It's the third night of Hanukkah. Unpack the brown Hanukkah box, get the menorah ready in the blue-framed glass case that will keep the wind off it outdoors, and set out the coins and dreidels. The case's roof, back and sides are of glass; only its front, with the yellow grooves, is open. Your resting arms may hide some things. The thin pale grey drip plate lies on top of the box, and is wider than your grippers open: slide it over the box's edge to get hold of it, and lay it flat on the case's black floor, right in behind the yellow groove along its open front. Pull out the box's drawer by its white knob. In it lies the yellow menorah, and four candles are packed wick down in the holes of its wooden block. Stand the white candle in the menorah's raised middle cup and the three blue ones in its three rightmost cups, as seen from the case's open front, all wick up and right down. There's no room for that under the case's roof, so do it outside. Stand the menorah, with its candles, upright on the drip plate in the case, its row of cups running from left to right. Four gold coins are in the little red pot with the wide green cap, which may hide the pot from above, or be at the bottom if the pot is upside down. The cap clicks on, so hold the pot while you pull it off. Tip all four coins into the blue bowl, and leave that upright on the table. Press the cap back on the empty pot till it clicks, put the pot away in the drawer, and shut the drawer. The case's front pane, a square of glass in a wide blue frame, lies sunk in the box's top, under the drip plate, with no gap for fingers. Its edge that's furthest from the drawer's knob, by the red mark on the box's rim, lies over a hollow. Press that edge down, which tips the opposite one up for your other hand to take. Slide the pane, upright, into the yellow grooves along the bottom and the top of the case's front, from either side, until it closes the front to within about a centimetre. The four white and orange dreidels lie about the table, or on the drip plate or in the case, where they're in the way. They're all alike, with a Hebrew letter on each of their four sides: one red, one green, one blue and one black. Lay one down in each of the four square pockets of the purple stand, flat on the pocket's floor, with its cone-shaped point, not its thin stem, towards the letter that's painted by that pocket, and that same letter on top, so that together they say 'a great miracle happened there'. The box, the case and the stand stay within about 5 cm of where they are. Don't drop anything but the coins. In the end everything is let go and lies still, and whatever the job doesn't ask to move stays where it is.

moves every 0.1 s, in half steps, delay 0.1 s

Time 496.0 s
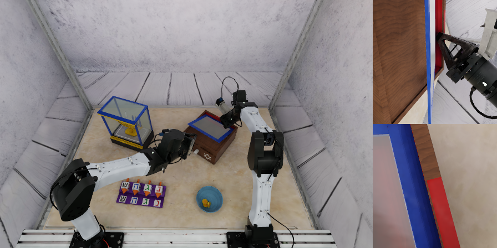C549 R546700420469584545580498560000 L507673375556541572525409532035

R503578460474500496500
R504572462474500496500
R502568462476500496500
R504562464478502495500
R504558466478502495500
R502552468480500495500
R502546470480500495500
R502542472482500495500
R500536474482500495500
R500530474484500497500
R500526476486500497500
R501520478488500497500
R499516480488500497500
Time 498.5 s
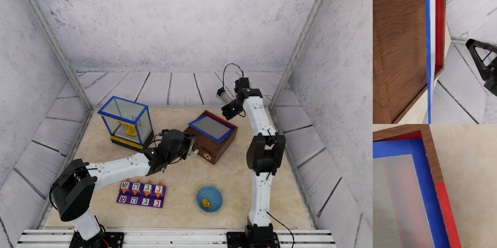C549 R546683418469586541580500560000 L507673375556541572525409532035

R502510494
R502510496
R502508498
R502508498
R502508498
R502508498
R502508498
R502508498
R502508498
R502508498
R502508498
R502506498
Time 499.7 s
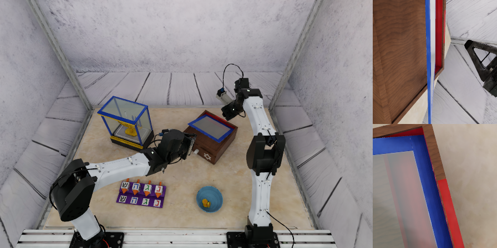C549 R546684417469586540580501560000 L507673375556541572525409532035

hold
hold
hold
R510480493 L528520536
R519460487 L557540572
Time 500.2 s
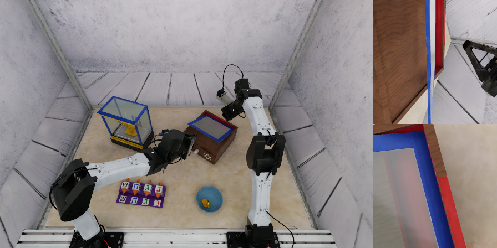C549 R546684417470587540580501560000 L507673375557541572525409532035

R517460487 L555538571
R516462493 L535530548
R512478495 L509506521
R512480497 L509488515506500498500
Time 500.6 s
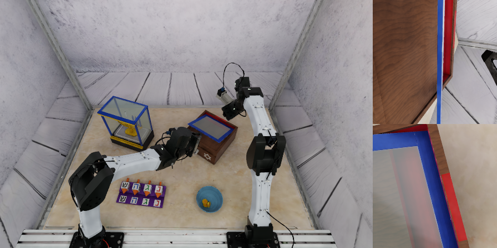C549 R546682415470587538580501560000 L514680381556543571527410534035

R512478499 L509488515506500498500
R512478501 L509488515506500498500
R512478503 L509488515506500498500
R512478503 L509488515506500498500
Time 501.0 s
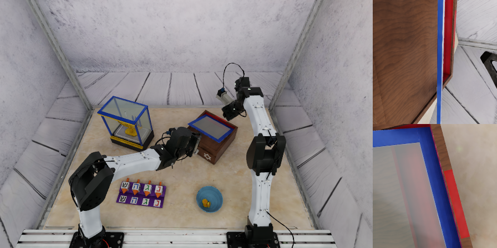C549 R546682415470588538580502560000 L514680381556543571526410534035

R512478503 L507492514506500498500
R512478503 L505502510
R512478503 L500510506
R512478503 L500512504
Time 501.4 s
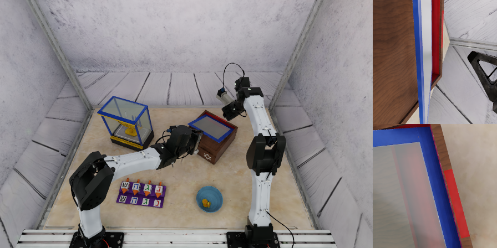C549 R546682415470588538580502560000 L515677383557540572525408531035

R512478503 L500512504
R512478503 L500512504
R512478503 L500512504
R510478503 L500512504
R508480503 L500512504
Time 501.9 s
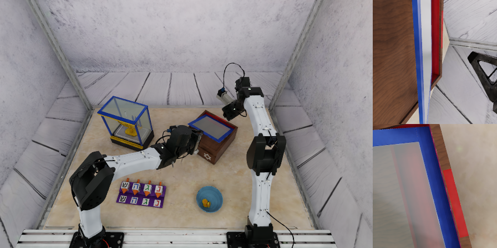C549 R547681415470587538580501560000 L515677383557540572525408531035

R504484502 L500512502
R502486500 L500510502
R500486500 L500506502
R500488500
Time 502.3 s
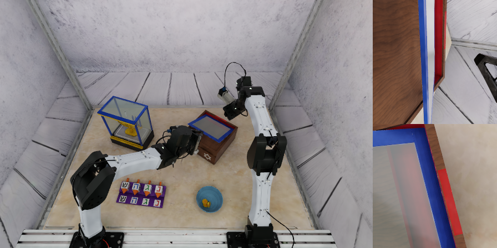C549 R547680415470587539580501560000 L515678383557540572525408531035

R500490500
R500490500
R500490500
R500490500
R500492500
R500492500
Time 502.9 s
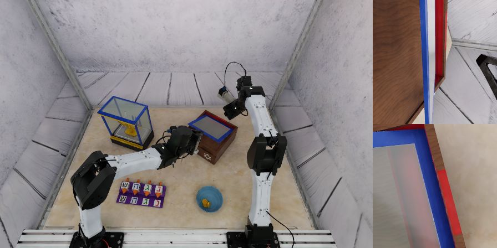C549 R547680415470587539580501560000 L515679383557540572525409531035

R500492500
R498516502
R496540506
R497562510
R495558514506500502500
R493544522512500501500
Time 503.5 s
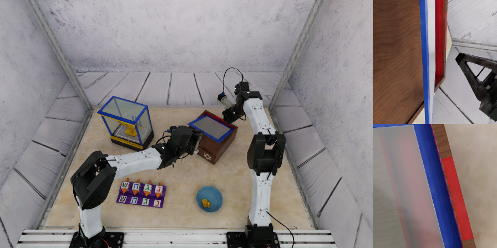C549 R547692414470589534580504560000 L515679383557540572525409531035

R492540527514502501500
R494528524514502501500
R495520522514502501500
R497518512510502501500
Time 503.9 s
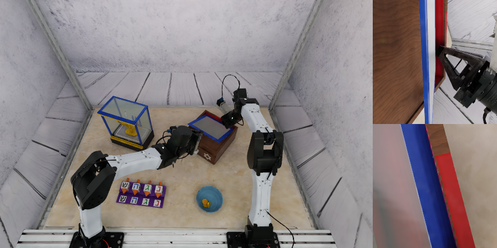C549 R547699417470587538580501560000 L515679383557540572525409531035

R496522502
R496528494
R497534490
R497542490494502500500
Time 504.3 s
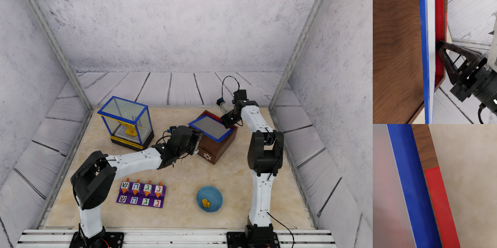C549 R547700419470586542580498560000 L515679383557540572525409531035

R497548488492502501500
R499554484488502499500
R499562480486502499500
R501568478482502497500
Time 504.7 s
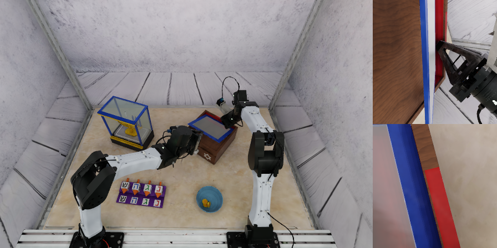C549 R547700419470585543580498560000 L515679383557540572525409531035

R500574474480502497500
R502580470476502498500
R504588466474504496500
R504588466474504496500
R502586466474504496500
R504586466474502496500
R502588466474502496500
R502586466474502496500
R502588466474504496500
R504586466474504496500
R504586466474504496500
R502586466474502496500
R502586466474502498500
R502586466474502498500
R502586466474504496500
R502586466474504496500
R504586466474504496500
R502588466474502496500
R502586466474502496500
R502586466474502496500
R502586466474504496500
R502588466474504498500
R504586466474504496500
R502586466474502496500
R504588466474502496500
R502586466474502496500
R502586466474504496500 L485490481
R504586466474504496500 L472480464
R502586466474504496500 L458470447
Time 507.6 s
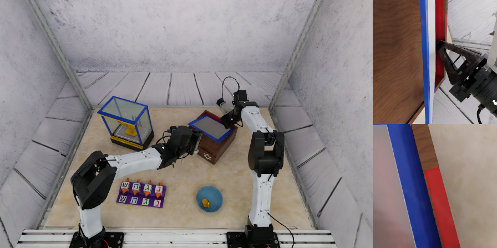C549 R547700419470585543580498560000 L514680382556542571526409532035

R502586466474502496500 L452452437
R502586466474502498500 L463450452
R502586466474502498500 L480468467
R504586466474504496500 L489494481
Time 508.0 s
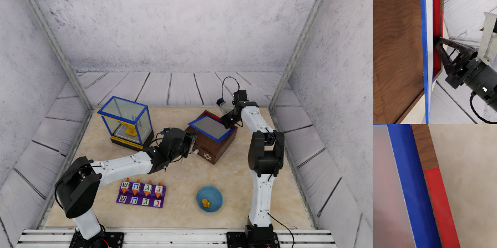C549 R547700419470585543580498560000 L509672377558538572524408530035

R502586466474504496500 L491510485496498504500
R504588466474504496500 L491508485496498504500
R502586466474502496500 L491508485496498504500
R502586466474502496500 L491508485496498504500
R502586466474502496500 L491506485
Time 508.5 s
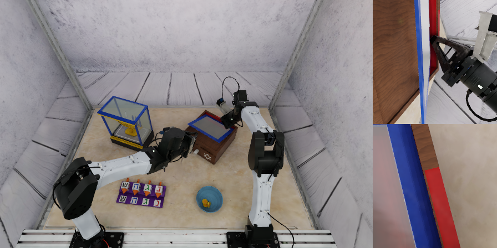C549 R547700419470585543580498560000 L508673377558539572524408530035

R502588466474504496500 L491506485
R502586466474504496500 L491504487
R502586466474504496500 L493496492
R502586466474502498500 L494490494
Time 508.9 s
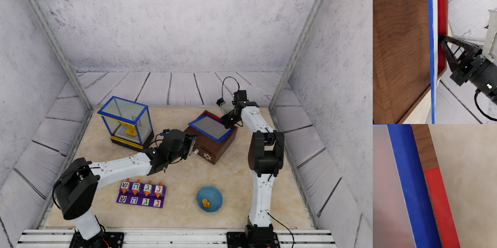C549 R547700419470585543580498560000 L508675375556541571527409532035

R502586466474502498500 L494488494
R502586466474502496500 L494488496
R504588466474504496500 L496488496
R504586466474504496500 L496488496
R504588466474504496500 L496488494
R502586466474502496500 L496488496
R502586466474502496500 L496488496
R502586466474502496500 L496488496
R504586466474504496500 L496488496
R504588466474504496500 L496488496
R504588466474504496500 L496488496
R502586466474502496500 L496492496
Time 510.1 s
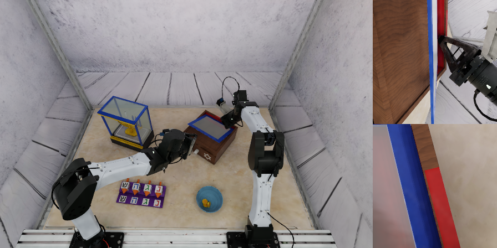C549 R547700419470585543580498560000 L507673375556541572526409531035

R502586466474502496500
R502586466474502496500 L500506498
R502582468476504498500 L500506498
R502576470476504498500 L500506498
R502570472478502497500 L500506498
R502566474480502497500 L500506498
R500560474480502497500
R500556476482502497500
R501550478482502499500
